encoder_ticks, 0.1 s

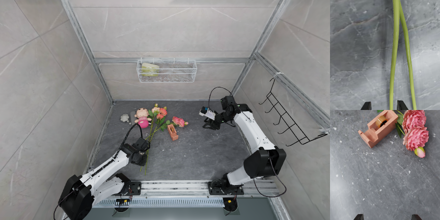R joints 4 89 87 -71 -31 -60, 317 -198 230, 22 54 -81, 92 -38 -1, 46. L joints -33 59 34 -57 -3 -18, 145 220 58, 15 -4 -99, -27 -96 0, 27. Camera -126 62 889, 65 0 -76, 0 -100 0
2088,3060,3038,1237,1691,1370,46,1669,2721,2436,1399,2009,1843,27

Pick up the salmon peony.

2088,3060,3038,1237,1691,1370,45,1658,2744,2427,1436,2007,1833,26
